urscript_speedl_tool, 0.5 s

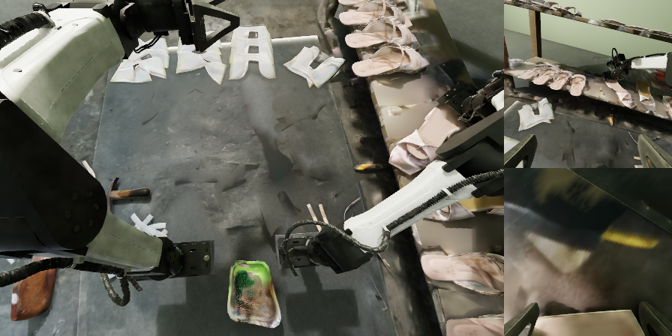R 661 518 358, 45 80 40, 66 1 -75, 93. L -36 255 375, 96 9 25, 26 -20 -94, 94. Camera 745, 4 95 30, 100 -4 0

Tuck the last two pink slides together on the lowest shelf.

speedl(in_tool([0.000, 0.001, 0.001, 0.00, 0.00, -0.01]), a=5) # right
rq_move(1) # right
speedl(in_tool([0.000, 0.000, 0.000, 0.00, 0.00, 0.00]), a=5) # left
rq_move(0) # left
